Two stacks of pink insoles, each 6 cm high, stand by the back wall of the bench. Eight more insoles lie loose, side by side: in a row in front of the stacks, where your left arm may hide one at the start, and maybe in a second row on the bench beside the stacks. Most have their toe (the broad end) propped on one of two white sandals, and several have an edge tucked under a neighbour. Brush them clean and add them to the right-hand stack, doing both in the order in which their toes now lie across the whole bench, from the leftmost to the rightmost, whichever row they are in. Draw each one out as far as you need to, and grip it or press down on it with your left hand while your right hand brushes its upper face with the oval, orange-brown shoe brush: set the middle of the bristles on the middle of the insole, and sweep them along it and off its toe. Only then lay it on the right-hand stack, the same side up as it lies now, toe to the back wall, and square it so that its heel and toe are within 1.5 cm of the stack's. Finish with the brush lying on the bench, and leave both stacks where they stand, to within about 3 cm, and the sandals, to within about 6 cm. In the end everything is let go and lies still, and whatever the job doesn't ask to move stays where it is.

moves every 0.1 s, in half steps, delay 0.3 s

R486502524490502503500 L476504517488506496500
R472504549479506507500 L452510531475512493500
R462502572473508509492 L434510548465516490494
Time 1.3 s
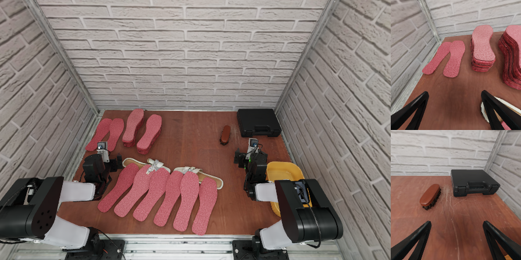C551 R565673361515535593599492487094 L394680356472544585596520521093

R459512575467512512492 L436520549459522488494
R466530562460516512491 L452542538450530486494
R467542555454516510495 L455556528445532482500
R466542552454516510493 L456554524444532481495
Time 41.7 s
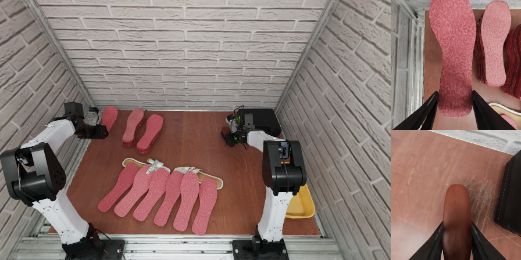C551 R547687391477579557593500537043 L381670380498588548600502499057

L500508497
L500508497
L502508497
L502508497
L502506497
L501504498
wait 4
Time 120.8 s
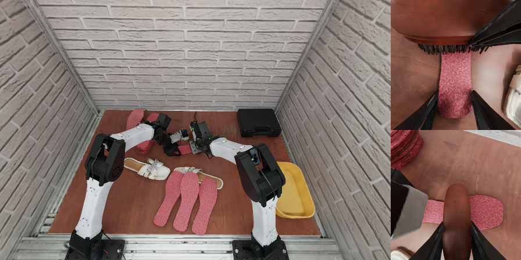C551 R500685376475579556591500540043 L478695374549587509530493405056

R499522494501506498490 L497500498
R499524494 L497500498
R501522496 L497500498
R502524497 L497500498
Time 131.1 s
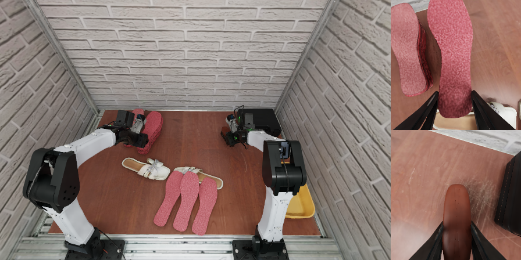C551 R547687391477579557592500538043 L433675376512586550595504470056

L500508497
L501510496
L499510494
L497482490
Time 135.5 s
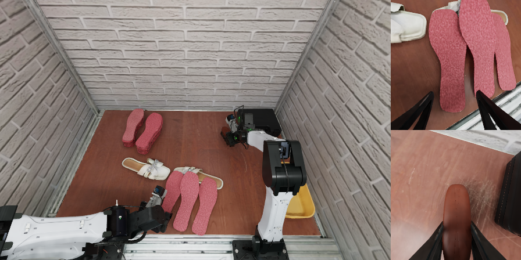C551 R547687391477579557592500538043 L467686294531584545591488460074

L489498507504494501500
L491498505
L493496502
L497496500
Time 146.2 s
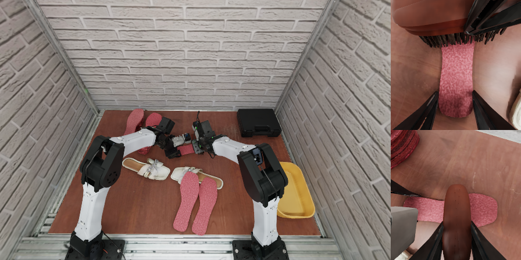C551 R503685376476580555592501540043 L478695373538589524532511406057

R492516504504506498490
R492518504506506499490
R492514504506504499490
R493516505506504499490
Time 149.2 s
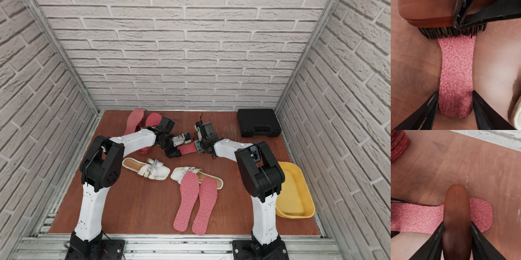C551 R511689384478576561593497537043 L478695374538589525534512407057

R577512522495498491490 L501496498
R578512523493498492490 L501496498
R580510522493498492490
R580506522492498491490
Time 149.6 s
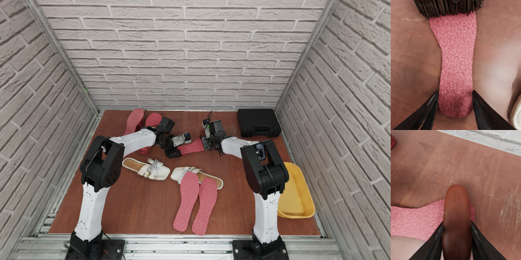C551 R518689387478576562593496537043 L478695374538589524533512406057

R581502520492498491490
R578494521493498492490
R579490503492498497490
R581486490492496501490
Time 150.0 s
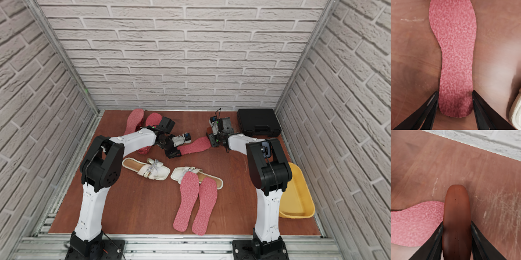C551 R527689392479576562593496537043 L478694373538590524533511406057

R578476482492496504490 L496474502501492498490
R579470473492496507490 L492448504502486497490
R557470473492496504490 L489424504504480495490
R531470476495494503490 L492404514509476492490
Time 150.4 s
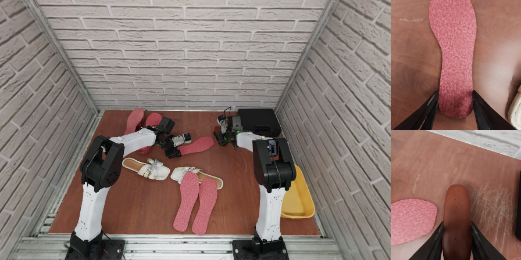C551 R538690394479577560593497536043 L478694373538590523532511406057

R509470482496494502490 L494396521513472490490
R502470484497494500490 L493396525513470490490
R500470484499494502490 L486400527513466490490
R501470483499494502490 L478402531514464488490
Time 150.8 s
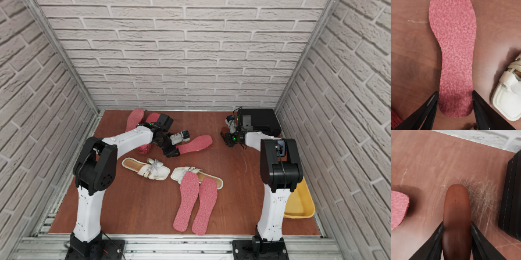C551 R547690393479578559594499535043 L476684370537590523538508408057

R500472487 L467414532519456492490
R500474497 L456426537522448495490
R502476507 L443448537524442499490
R500478513509500502490 L433466539526440500490
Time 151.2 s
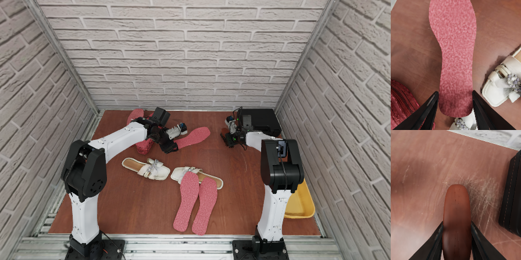C551 R547690390478580555593500537043 L474672370535589530549509413057

R500480516509500502490 L424474547527438501490
R499484514507500501490 L418472553531436499490
R500488513507502501490 L414468557530438498490
R500488513 L411466555527442495490
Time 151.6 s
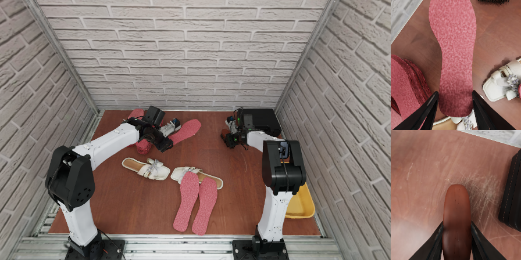C551 R547689389477581554592501538043 L466668368525589539565514425057

R500490510 L411468555524446496490
R499494507 L409472551521450496490
R500496503 L411478545519452495490
L418482540518454496490
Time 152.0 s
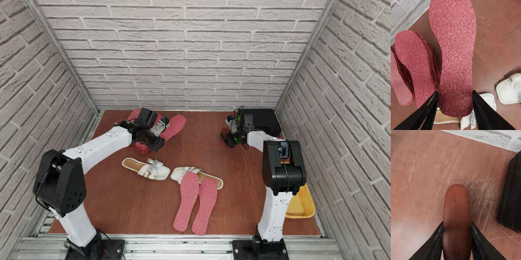C551 R547687390477579556592500538043 L453667370512588547580520443057

L438482537518462496490
L456492537517470498490
L467502532515478497490
L470510532514480498490
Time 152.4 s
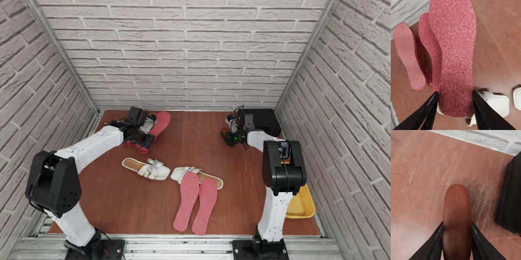C551 R547687391477578557592500538043 L439668372500588548590521462057

L471510533514482498490
L479504537514484498490
L486508537514486498490
L489512537511488499490
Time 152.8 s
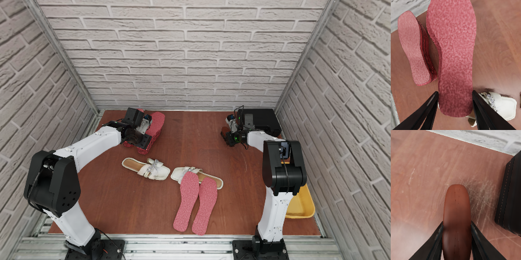C551 R547687391477579557593500537043 L435670372497588547592521466057

L490518535511488499490
L490524535510488500490
L491524534510488500490
L491520534511488499490
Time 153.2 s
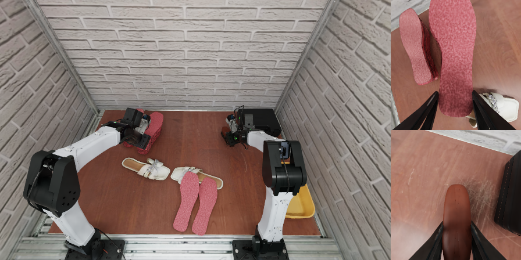C551 R547687391477579558593500537043 L434670372497588547592521467057

L490516533511488499490
L491512534511488499490
L491510534511488499490
L491510534513488500490
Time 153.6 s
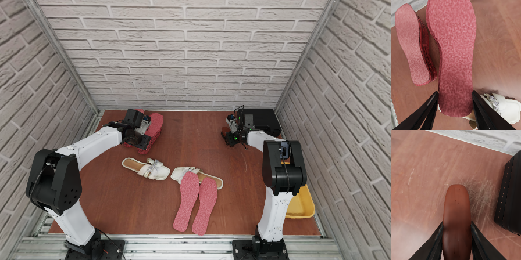C551 R547687391477579558593500537043 L434672372497589546592521467057

L491508534513488500490
L491504531513490500490
L493500525511494499490
L498496519508496499490
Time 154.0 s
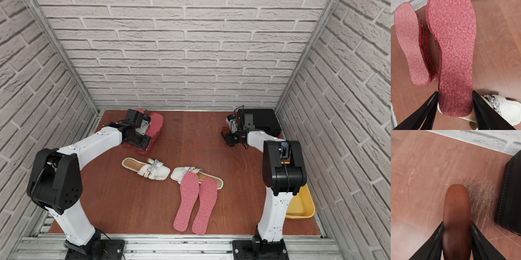C551 R547687391477579558593500537043 L434673373496589546593521468057

L501494511506498499490
L503496505
L503498502
L504498501
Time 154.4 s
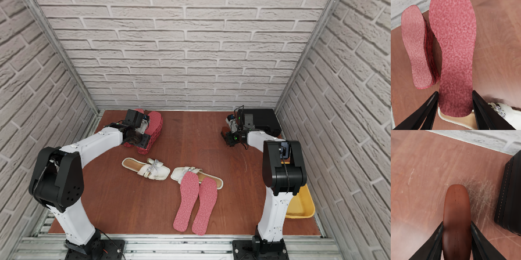C551 R547687391477579558593500537043 L433674376494587549594522473057

L503498500
L503498500
L503498500
L503498500
L503498500
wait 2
L503502500
L503506500
L503506500500502500519
L500504500500502500519
L500504500500502500514
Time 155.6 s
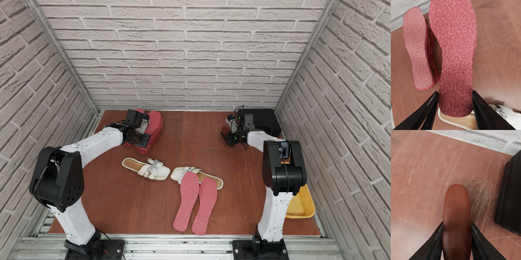C551 R547687391477579558593500537043 L433674376494586550594522474056

hold
L503504500
L503504500
L501476493
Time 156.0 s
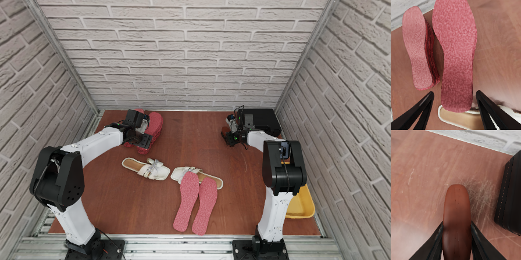C551 R547687391477579558593500537043 L433674376494586550594522473074

L499450489
L512448466500500497500
L525448449504500495500
L537464427505500494500
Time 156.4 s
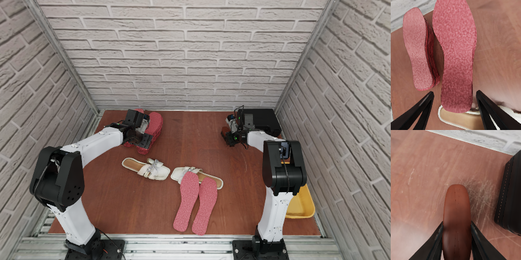C551 R547687391477579558593500537043 L433674376494587550594522473074

L543480417503500492500
L539492418505496491500
L535494426507494491500
L536490432512492491500
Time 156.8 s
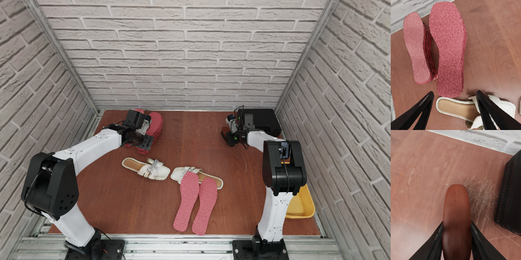C551 R547687391477579557593500537043 L437669369497586551593521470074

L538486436513492490500
L538486438513490490500
L535488439513490490500
L534490438513490490500
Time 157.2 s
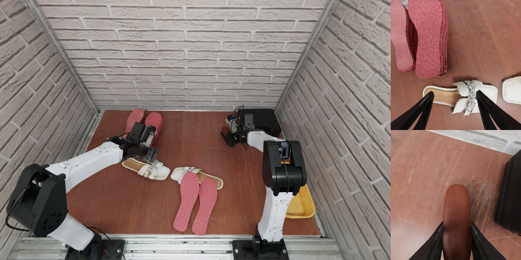C551 R547687391477579557593500537043 L446672354501586550593518468074

L532490436513490490500
L534490438511488489500
L533490439511488489500
L533492439511488489500
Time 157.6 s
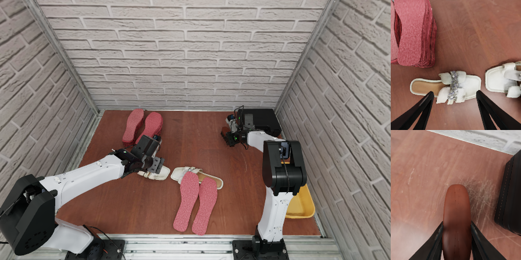C551 R547687391477579557593500537043 L454673343504585553593516467074

L529496437511488489500
L528496438511488489500
L528496438511486489500
L527494440511486489500
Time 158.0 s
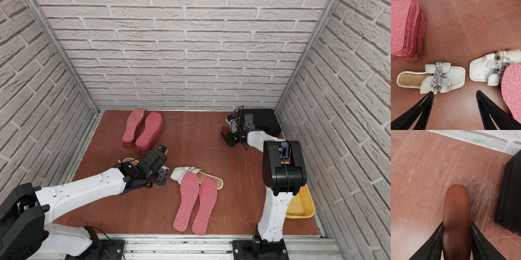C551 R547687391477579557593500537043 L462675331508583555593513467074

L527494440511486489500
L526494441511486489500
L525496443510486490500
L523502442512484491500
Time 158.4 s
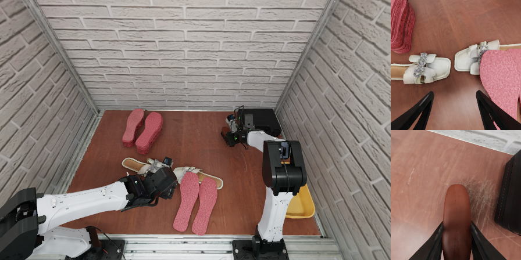C551 R547687391477579557593500537043 L469676321511581557593511466074

L519510441509484495500
L516520441508486496500
L515522446508486496500
L513520454508486499500
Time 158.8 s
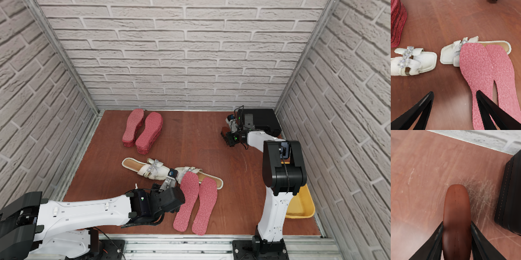C551 R547687391477579557593500537043 L477676310516578560594506466074

L511520463508486499500
L508512473508486499500
L501500488507486498500
L499498494507488498500
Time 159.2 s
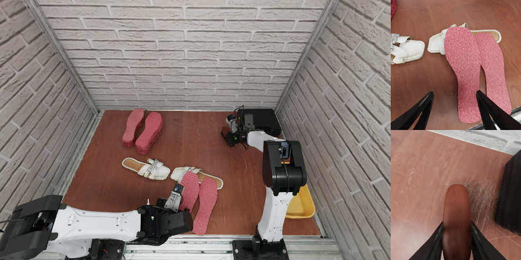C551 R547687391477579557593500537043 L483682298517578561594506467074

L498498496507490501500
L498502493508492503500
L499502492508494503500
L495500496508494503500
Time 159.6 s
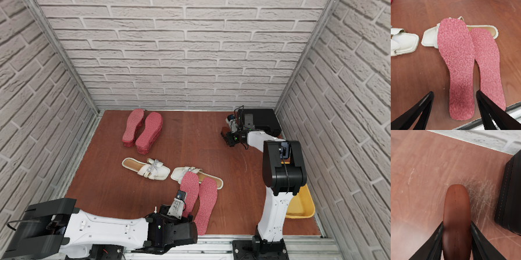C551 R547687391477579557593500537043 L486684294517577562595504470074

L494500498508492503500
L494500498508494503500
L495498496508494503500
L492496501508494503500
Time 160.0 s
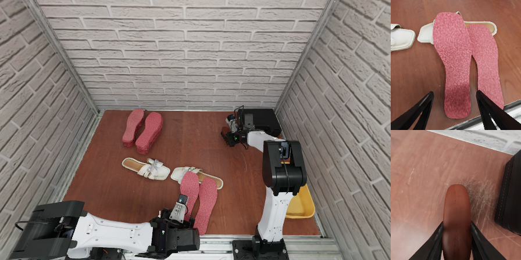C551 R547687391477579557593500537043 L487686292516577562595504470074

L491492505508494503500
L488490509506494505500
L487490510506496505500
L485490509506496505500
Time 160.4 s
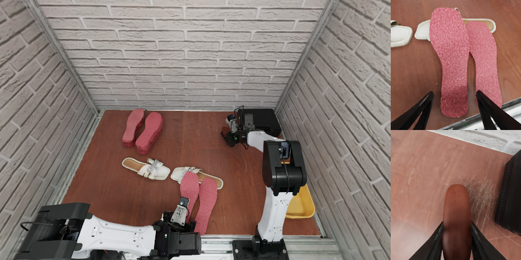C551 R547687391477579557593500537043 L488688290517577562596503471074

L484492508506496505500
L487492507506496505500
L491494505505498504500
L495494503
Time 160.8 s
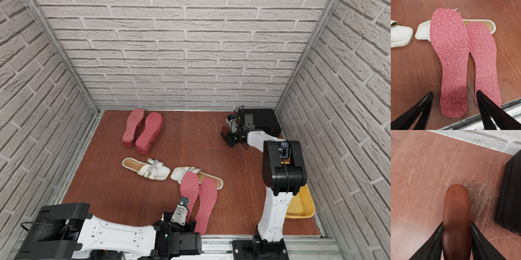C551 R547687391477579557593500537043 L488687291516577562596504471074

L499496502
hold
L503496500
L503496500
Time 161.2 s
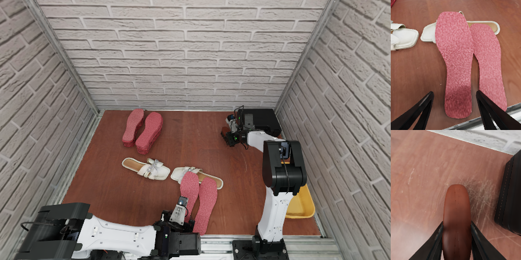C551 R547687391477579557593500537043 L486687291513575564596507472074

L503496500
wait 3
L500510487
L499522476
L496532466498498499500
L492544465
L488552480
L487554497499496504500
